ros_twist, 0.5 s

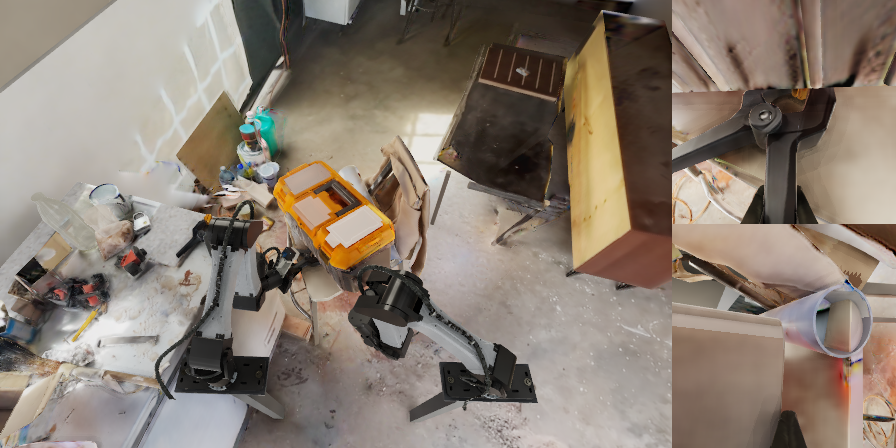R 284 -73 -80, 97 -10 -21, -23 -29 -93, 0. L 360 182 -155, 61 -62 -49, -71 -70 1, 16. Camera -151 34 910, 54 2 -84, 3 -100 -1

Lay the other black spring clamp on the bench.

right_twist: {linear: {x: 0.000, y: 0.000, z: 0.000}, angular: {x: 0.00, y: 0.00, z: 0.00}}
right_gripper: {position: 0.000}
left_twist: {linear: {x: -0.003, y: -0.002, z: 0.001}, angular: {x: 0.01, y: 0.00, z: -0.01}}
left_gripper: {position: 0.000}
